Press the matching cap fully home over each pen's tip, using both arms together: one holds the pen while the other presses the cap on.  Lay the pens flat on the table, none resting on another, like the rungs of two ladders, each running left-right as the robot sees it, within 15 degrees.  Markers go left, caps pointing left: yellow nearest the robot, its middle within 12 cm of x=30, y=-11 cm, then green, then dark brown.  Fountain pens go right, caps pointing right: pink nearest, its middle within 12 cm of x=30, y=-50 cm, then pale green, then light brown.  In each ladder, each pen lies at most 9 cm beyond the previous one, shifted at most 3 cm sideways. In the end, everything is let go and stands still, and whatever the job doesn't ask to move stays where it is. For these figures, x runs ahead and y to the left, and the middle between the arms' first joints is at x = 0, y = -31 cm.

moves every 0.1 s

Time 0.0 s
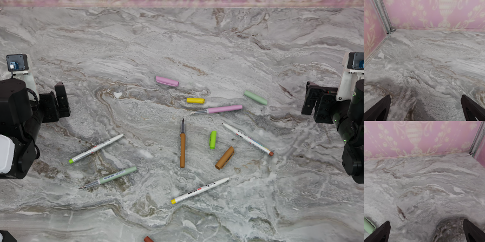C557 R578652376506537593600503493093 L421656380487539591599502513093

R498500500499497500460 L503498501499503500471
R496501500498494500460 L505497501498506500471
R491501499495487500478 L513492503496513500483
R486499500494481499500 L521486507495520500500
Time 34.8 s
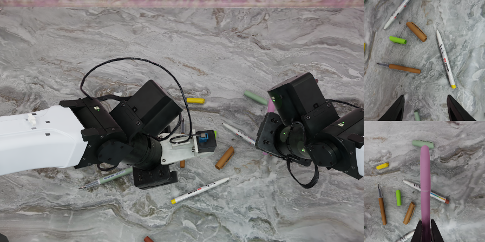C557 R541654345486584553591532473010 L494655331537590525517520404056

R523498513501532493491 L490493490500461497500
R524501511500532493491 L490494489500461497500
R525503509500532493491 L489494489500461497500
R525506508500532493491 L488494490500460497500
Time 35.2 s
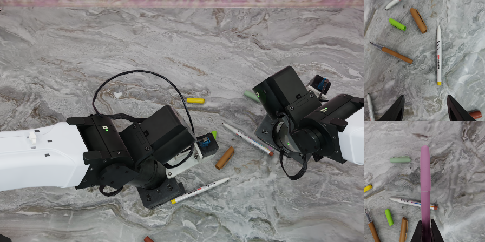C557 R547655348507586551582524448010 L493656324527591530542517411056

R525508507499531493491 L489493490501460496500
R524509506499531493491 L490491490501460495500
R525510506499531493491 L493489491502461494500
R526511505498531493491 L494488492503461493500
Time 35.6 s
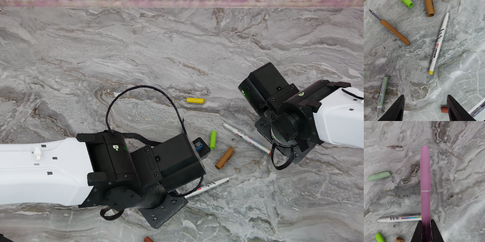C557 R551659349525587542567516427010 L490656317517593533566514426056

R528512504498532493491 L495489492503461494500
R528512503497532493491 L494494491503461495500
R528512502497531493491 L493497491503461495500
R528511501496530493491 L492500490503462495500
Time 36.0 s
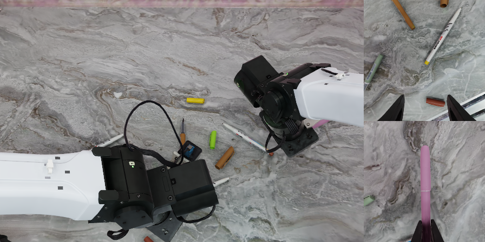C557 R557663351538588528543510410010 L489656310508594534584512447056

R528510499495530493491 L492501489504462494500
R526510497494530493491 L493503489504462494500
R524511495493529493491 L493504489505462494500
R520514492493524494491 L494505489505462494500
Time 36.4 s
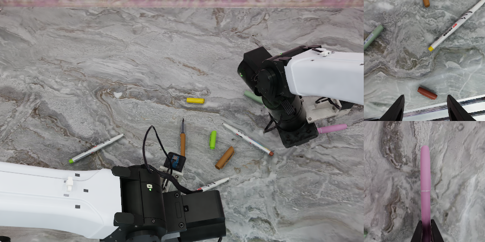C557 R562666354546588513517505402010 L488660304499594533596510473056

R516516489493519495491 L494506489506463493500
R511517488494513496491 L494506488506463493500
R508517489495508497491 L494506488506464493500
R507514490496505497491 L494505489506464494500
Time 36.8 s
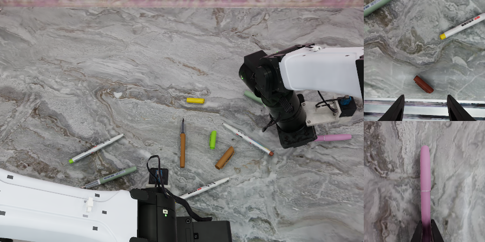C557 R564670353548587504506501400010 L487663298493594532600507501056

R506512492497503497491 L495503490505464494500
R506510493498503498491 L495500494505469495500
R506509492498503498491 L495498496504474495500
R507508491497502497491 L494497499504482497500
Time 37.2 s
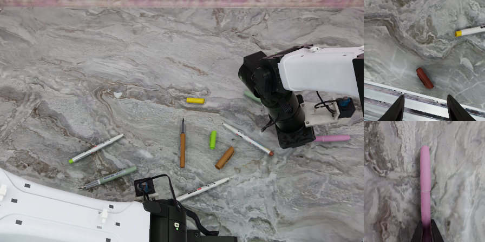C557 R564671354548588505505502400010 L486665295489594531597503525056

R507508490497502497491 L495497501504488498500
R508508490496502497491 L495497503504492499500
R508508489496502497491 L496497503504493500500
R507506491497502497491 L496497503504494500500
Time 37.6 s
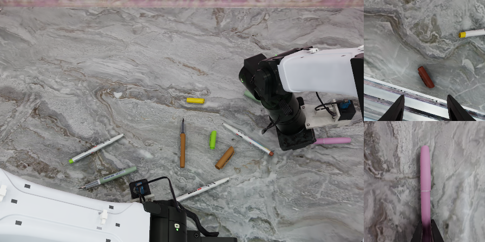C557 R565672353549587503505501400010 L486665294489595531596502529056

R505504493498501498491 L496497503504495500500
R503502495498501498520 L496497503504496500500
R502502496498500499520 L497497504504497500500
R501497498499500499517 L498498504503498500500
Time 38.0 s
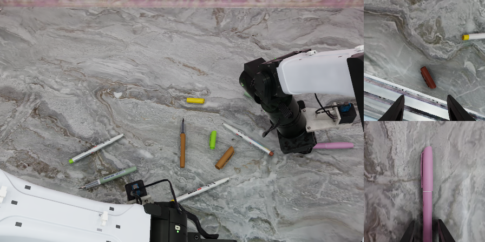C557 R566674351550586501503499400029 L485664294487594532594501534056

R500490499 L499498504
R500483500 L500498502
R500478501
R498475503
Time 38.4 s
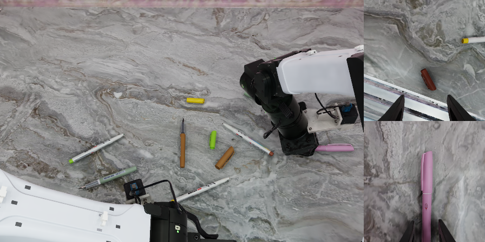C557 R567673350552586498503496400029 L485664295487593533594501534056

R497473506503500502500
R497474506503500502500
R497476506503500502500
R498478504503500501500
